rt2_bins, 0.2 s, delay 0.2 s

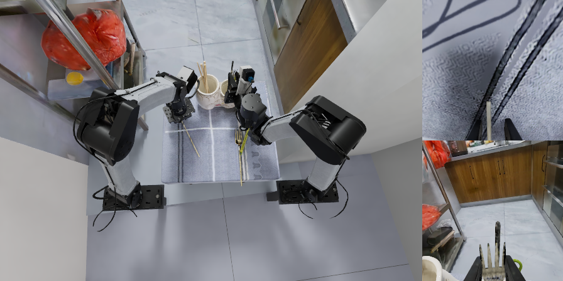R 398 -56 143, 98 21 -7, 20 -97 -17, 24. L 296 141 13, 0 0 -100, 41 -91 0, 23. Camera -43 43 804, 30 -2 -96, -4 -100 1

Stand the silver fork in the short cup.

0 128 128 130 130 125 126 153 128 128 127 129 128 128 255
